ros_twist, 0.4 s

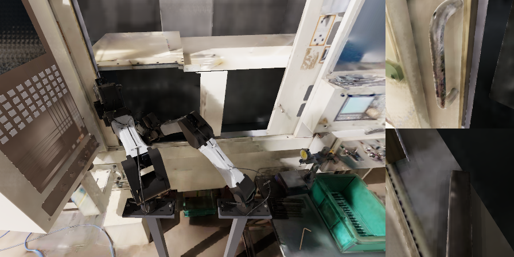R 394 325 161, 27 72 -64, 94 -35 0, 46. L 281 387 480, 77 59 -27, 61 -79 0, 44. Camera -405 5 903, 78 1 -63, 1 -100 -1

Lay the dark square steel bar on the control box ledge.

right_twist: {linear: {x: -0.001, y: -0.001, z: 0.000}, angular: {x: 0.00, y: 0.00, z: 0.01}}
right_gripper: {position: 0.046}
left_twist: {linear: {x: 0.000, y: 0.000, z: 0.000}, angular: {x: 0.00, y: 0.00, z: 0.00}}
left_gripper: {position: 0.044}
